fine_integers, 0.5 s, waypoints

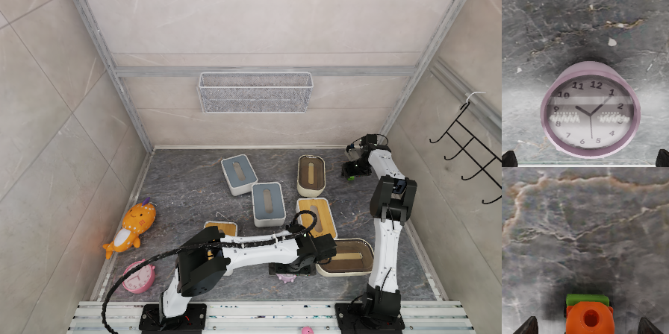R 563 -400 18, 31 5 -95, 15 -99 0, 69. L 128 -60 81, 13 2 -99, -1 -100 -2, 94. Camera -121 62 881, 65 0 -76, 0 -100 0
56279,-39971,1834,-30680,-2232,-4983,6914,12799,-6029,8148,-31172,110,-2057,9369

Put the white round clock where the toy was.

54866,-40067,5384,-30679,-2231,-4949,7008,13896,-6271,3107,-31294,58,-2096,9400
